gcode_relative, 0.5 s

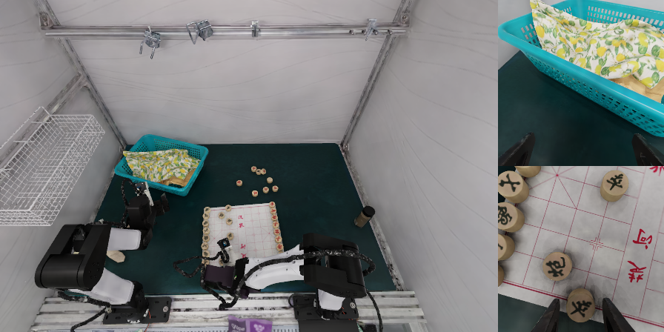R 119 4 22, 47 17 -87, 35 -94 1, 40. L 376 330 79, 88 21 -42, 24 -97 1, 93. Camera -127 -52 872, 64 -1 -77, -2 -100 0

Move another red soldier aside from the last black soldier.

T1 G91 G1 X5.0 Y9.6 Z44.9 A7.8 B-1.1 C0.2 S34.6
